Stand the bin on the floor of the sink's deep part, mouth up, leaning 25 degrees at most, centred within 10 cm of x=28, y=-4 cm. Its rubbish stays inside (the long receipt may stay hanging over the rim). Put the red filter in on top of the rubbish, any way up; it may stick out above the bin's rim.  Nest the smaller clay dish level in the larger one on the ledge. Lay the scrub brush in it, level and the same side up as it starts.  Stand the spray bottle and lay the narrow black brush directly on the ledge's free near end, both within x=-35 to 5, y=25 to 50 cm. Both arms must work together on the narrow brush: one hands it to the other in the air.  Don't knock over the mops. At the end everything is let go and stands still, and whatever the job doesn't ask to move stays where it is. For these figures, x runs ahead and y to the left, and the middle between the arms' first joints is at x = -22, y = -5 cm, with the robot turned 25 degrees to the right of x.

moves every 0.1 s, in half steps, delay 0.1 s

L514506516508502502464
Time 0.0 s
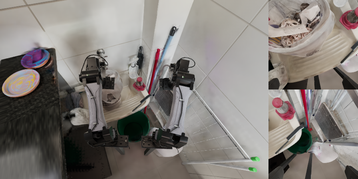C558 R552659356499589545600503496092 L455660359501588547600501498092

L528512534514506503464
L543516553524508505481
L549506567537508507500
L536490558538504508500
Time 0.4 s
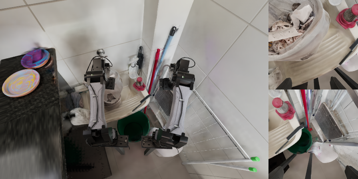C558 R552659356499589545600503496092 L462667364504587548600501490057

L534484566543500508500
L535484573546498507500
L537486570542500505500
L539486575545498504500
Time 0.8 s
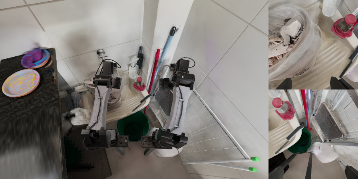C558 R552659356499589545600503496092 L469671372503581559599506486057

L540482580549496504500
L540482573547496503500
L540480576550494503500
L540478582554492500500
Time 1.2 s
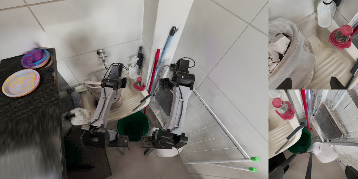C558 R552659356499589545600503496092 L476675379503573568598510485057

L538478577549490500500
L539486580548488497500
L540492585549486495500
L536496576546488494500
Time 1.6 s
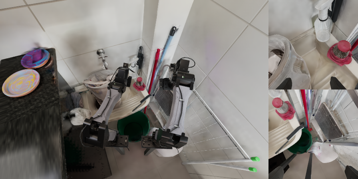C558 R552659356499589545600503496092 L484679390501559581598515488057

L535500578546486492500
L536494580551484487500
L535490573548486488500
L534494571549486486500
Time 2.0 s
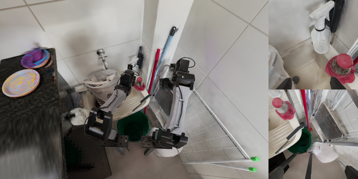C558 R552659356499589545600503496092 L489686398499549587599515492057

L532492574551486483500
L528486565547486481500
L523490561546488480500
L519484556546490480500
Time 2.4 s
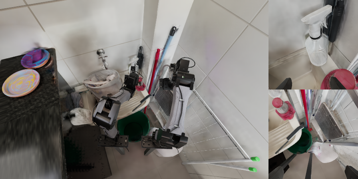C558 R552659356499589545600503496092 L494693408497537593599513498057

L516484553545492482500
L512484539537494485500
L508478533531496487500
L504472529526496488500
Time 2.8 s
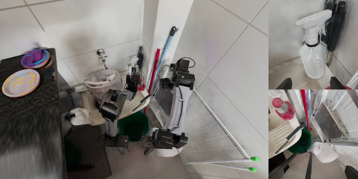C558 R552659356499589545600503496092 L496697415497525597600508501057

L501476530522496491500
L500480527520496492500
L502478528520498492500
L504472529520498492500
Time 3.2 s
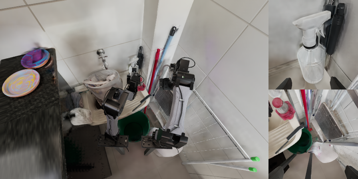C558 R552659356499589545600503496092 L497699417498521598600506501057

L503470530520498492500
L502468532519498494500
L499466529517498493500
L497466523514498494500
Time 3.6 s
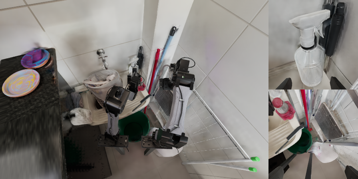C558 R552659356499589545600503496092 L498701420498518598600505501057

L496464518514498494500
L498466517513498496500
L498468517513498496500
L498468517512498495500
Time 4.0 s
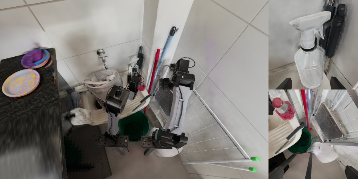C558 R552659356499589545600503496092 L498700420498517598600504502057

L497472514511500496500
L496484507506500496500
L499494502
hold
